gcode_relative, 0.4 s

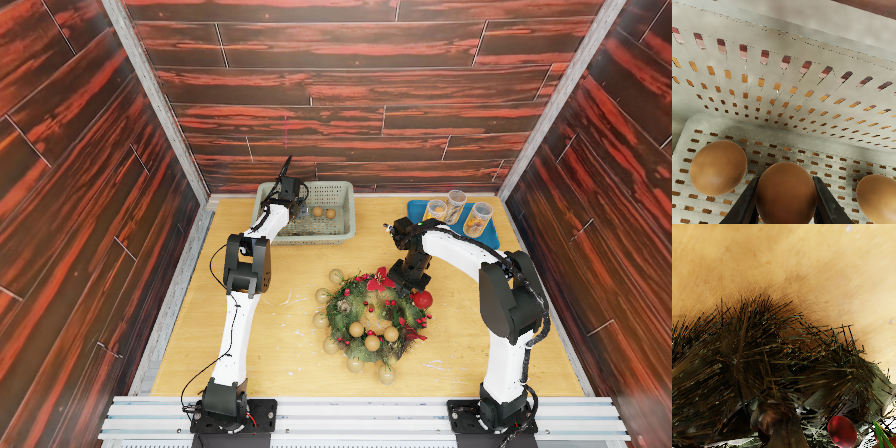R 296 -125 67, -18 16 -97, -61 -79 -2, 0. L 648 216 44, 67 3 -75, 20 -97 15, 38. Camera -126 55 892, 64 1 -77, 0 -100 -1

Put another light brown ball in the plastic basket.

T1 G91 G1 X0.0 Y0.0 Z0.0 A0.0 B0.0 C0.0 S0.6
T2 G91 G1 X0.0 Y-0.6 Z-1.0 A0.0 B0.0 C0.0 S31.8
